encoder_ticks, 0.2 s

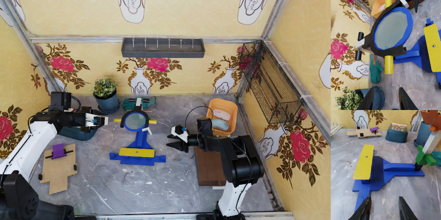R joints 8 104 46 11 -66 -49, 341 -103 108, 16 94 -31, 99 -14 9, 39. L joints -2 84 73 -40 45 93, 361 178 257, 43 -71 -56, -76 6 -65, 36. Camera -133 -62 902, 64 -2 -76, -2 -100 1
2138,3227,2574,2174,1302,1494,39,2029,3006,2878,1593,2555,3104,36

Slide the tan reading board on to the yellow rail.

2129,3227,2529,2024,1330,1359,40,2062,2988,2879,1494,2550,3150,36
